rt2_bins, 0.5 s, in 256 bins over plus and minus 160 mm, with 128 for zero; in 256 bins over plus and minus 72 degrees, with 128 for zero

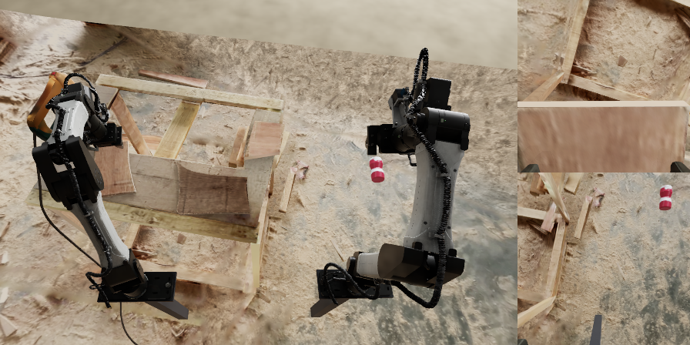R 276 -356 995, 48 -1 -88, -1 -100 1, 94. L 428 452 770, 14 3 -99, 14 -99 -1, 76. Camera -177 -20 1640, 50 -2 -87, -2 -100 1

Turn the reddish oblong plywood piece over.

0 128 128 128 128 128 128 0 168 139 127 129 127 128 52
